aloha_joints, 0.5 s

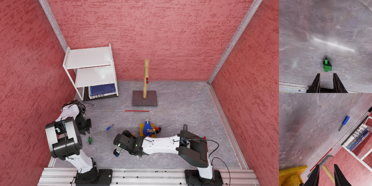R joints 75 117 76 -13 36 -82, 223 141 77, 69 31 -65, 30 70 65, 26. L joints 21 97 63 -65 0 1, 233 393 62, -15 -6 -99, 34 -94 0, 22. Camera -116 57 901, 63 0 -77, 1 -100 1
[0.361, 1.689, 1.095, -1.137, 0.002, 0.018, 0.24, 1.310, 2.036, 1.327, -0.224, 0.625, -1.435, 0.28]

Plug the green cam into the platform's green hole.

[0.361, 1.689, 1.095, -1.137, 0.002, 0.018, 0.25, 1.317, 2.030, 1.319, -0.190, 0.669, -1.450, 0.28]
